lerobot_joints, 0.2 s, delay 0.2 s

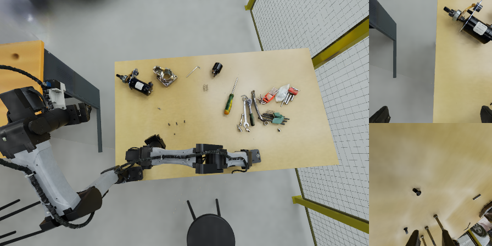R joints 80 132 105 -66 33 -31, 163 100 58, 53 -13 -84, 80 40 44, 24. L joints 13 77 99 -84 6 12, 277 355 324, 48 0 -88, -1 -100 0, 93. Camera 62 -18 915, 18 -3 -98, -14 -99 0
{"right_j1.pos": 80.3, "right_j2.pos": 132.0, "right_j3.pos": 105.3, "right_j4.pos": -65.9, "right_j5.pos": 32.9, "right_j6.pos": -30.8, "right_grip.pos": 26, "left_j1.pos": 12.5, "left_j2.pos": 77.1, "left_j3.pos": 98.8, "left_j4.pos": -83.5, "left_j5.pos": 6.1, "left_j6.pos": 11.6, "left_grip.pos": 100}

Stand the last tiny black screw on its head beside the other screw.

{"right_j1.pos": 76.4, "right_j2.pos": 138.1, "right_j3.pos": 119.3, "right_j4.pos": -76.4, "right_j5.pos": 20.3, "right_j6.pos": -70.6, "right_grip.pos": 26, "left_j1.pos": 12.5, "left_j2.pos": 77.1, "left_j3.pos": 98.8, "left_j4.pos": -83.5, "left_j5.pos": 6.1, "left_j6.pos": 11.6, "left_grip.pos": 100}
